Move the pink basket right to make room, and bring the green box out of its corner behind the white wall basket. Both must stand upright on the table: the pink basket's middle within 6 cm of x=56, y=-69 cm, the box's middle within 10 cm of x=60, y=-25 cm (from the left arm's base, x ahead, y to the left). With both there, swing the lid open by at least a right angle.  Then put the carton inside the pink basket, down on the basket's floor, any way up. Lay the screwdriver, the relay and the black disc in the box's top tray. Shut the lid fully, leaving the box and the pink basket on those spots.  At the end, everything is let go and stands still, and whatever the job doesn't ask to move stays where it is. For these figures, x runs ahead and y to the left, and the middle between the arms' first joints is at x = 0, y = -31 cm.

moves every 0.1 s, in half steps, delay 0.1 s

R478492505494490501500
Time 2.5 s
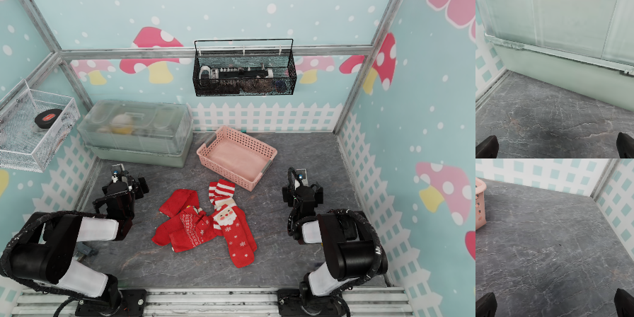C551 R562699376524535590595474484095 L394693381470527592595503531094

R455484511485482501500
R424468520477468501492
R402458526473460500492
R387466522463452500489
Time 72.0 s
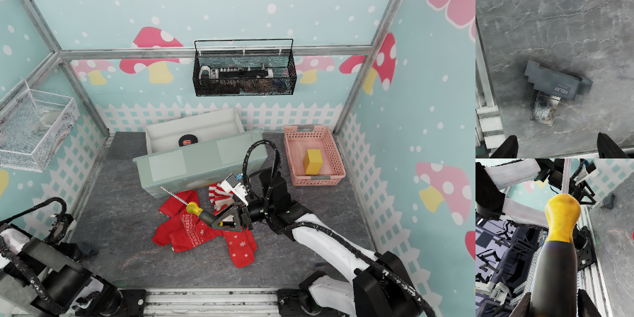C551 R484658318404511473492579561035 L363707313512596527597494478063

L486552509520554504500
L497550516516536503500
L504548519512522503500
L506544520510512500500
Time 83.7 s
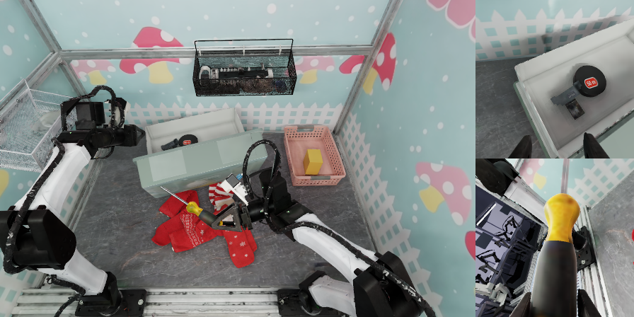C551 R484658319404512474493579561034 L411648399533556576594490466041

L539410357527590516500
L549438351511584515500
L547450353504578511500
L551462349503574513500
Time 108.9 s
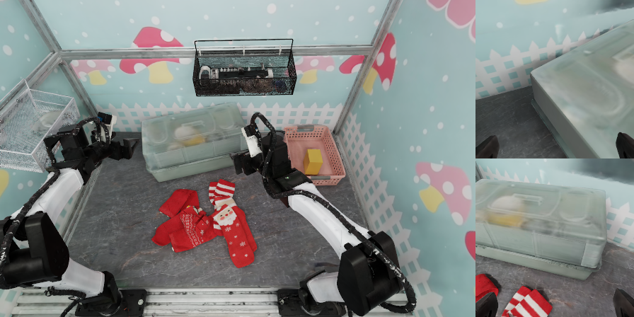C551 R505655382453539580586500550093 L401658402533536587593500464094

hold
hold
hold
hold
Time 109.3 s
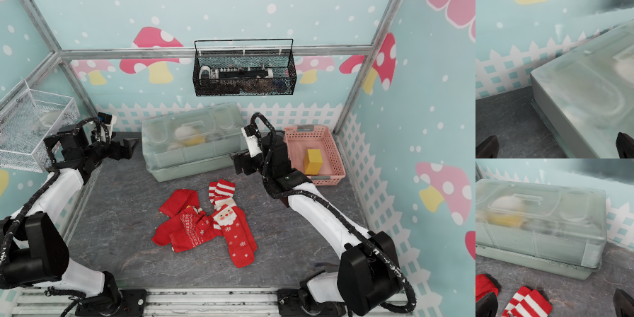C551 R505655382453539580586500550093 L401658402533536587593500464094

hold
hold
hold
hold
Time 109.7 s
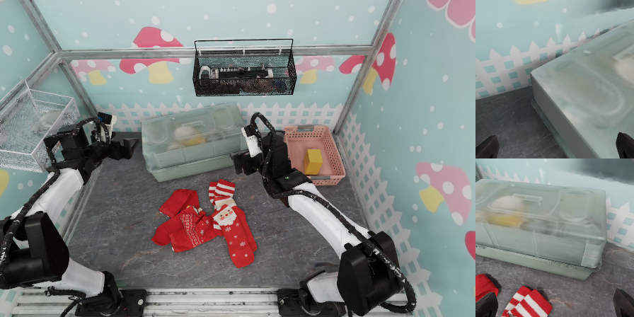C551 R505655382453539580586500550093 L401658402533536587593500464094

done
